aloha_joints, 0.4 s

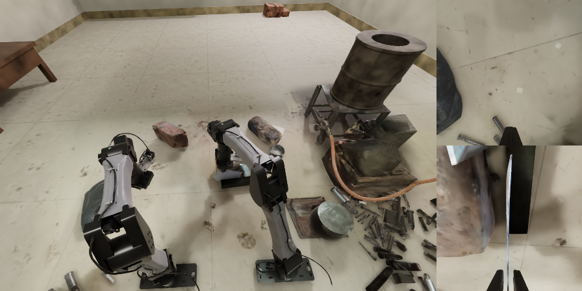R joints 27 126 121 -84 -2 111, 378 -9 130, -2 3 -100, -100 -10 2, 10. L joints 20 88 82 -74 1 36, 283 314 183, 15 6 -99, -27 -96 -10, 0. Camera -87 16 826, 66 -1 -75, -4 -100 -2
[0.344, 1.533, 1.433, -1.296, 0.011, 0.632, 0.00, 0.471, 2.203, 2.113, -1.468, -0.028, 1.938, 0.11]

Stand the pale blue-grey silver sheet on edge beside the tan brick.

[0.344, 1.533, 1.432, -1.296, 0.011, 0.632, 0.00, 0.455, 2.276, 2.272, -1.538, -0.023, 1.921, 0.18]
